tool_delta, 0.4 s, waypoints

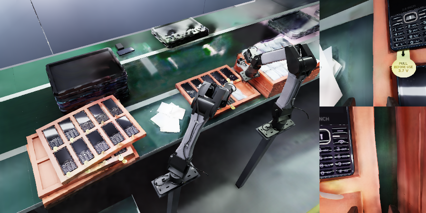R 539 959 1085, 5 91 41, 89 -22 39, 34. L 206 959 880, -59 62 51, 81 42 42, 33. Camera 1004, 0 75 67, 100 0 0

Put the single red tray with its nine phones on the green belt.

R498500507500501500501 L504525499491498491501
